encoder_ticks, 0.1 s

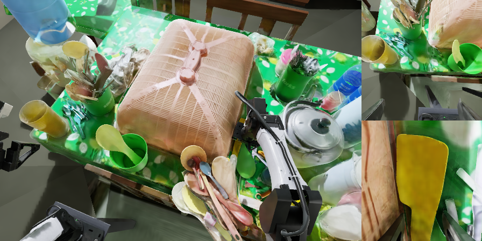R joints 17 148 132 -61 1 18, 526 -150 17, 21 7 -98, -2 -100 -7, 47. L joints 54 66 90 -93 27 49, 178 423 314, 56 -1 -83, 0 -100 1, 92. Camera 153 -18 768, 43 16 -89, 34 -94 0
2241,3736,3545,1355,2056,2258,47,2657,2804,3076,993,2361,2602,92

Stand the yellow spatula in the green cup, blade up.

2239,3737,3549,1354,2050,2257,42,2657,2804,3076,993,2361,2602,92
